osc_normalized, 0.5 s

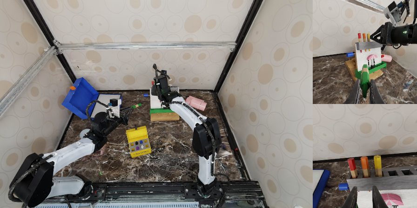R 526 -80 272, 87 11 -48, 2 -98 -20, 24. L 360 84 266, 80 -59 -8, -56 -79 26, 15. Camera -127 -55 897, 64 -1 -77, -1 -100 0

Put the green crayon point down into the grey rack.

[-0.235, 0.205, 0.162, 0.467, 0.317, -0.089, 0.40, 0.097, -0.005, 0.004, -0.112, -0.159, 0.003, 1.00]
